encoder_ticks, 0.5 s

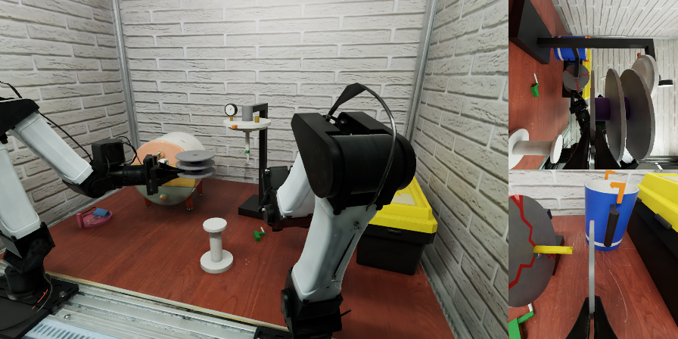R joints 27 71 20 24 35 14, 331 -246 113, 90 -18 -40, -18 -98 6, 4. L joints -14 82 24 58 49 -90, 307 92 202, 44 -90 -1, 2 0 100, 4. Camera -350 -300 462, 92 24 -32, 25 -97 0
2352,2859,2270,2317,2445,2203,4,1885,2985,2323,2707,2605,1027,4

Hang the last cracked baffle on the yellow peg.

2348,2849,2279,2350,2440,2207,0,1885,2985,2323,2707,2605,1027,0
